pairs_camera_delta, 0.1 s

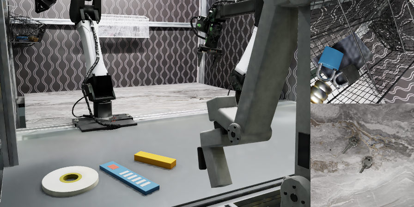R 243 -184 1374, -17 91 39, 99 15 7, 65. L -508 -414 1261, -68 43 60, 22 -66 72, 19. Camera 271, 0 -98 -21

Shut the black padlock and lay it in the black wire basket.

R: position x=+0 y=+0 z=+0 grip=+1 | L: position x=+34 y=-13 z=-28 rotation rx=-7.9 ry=+2.5 rz=+9.4 grip=+1
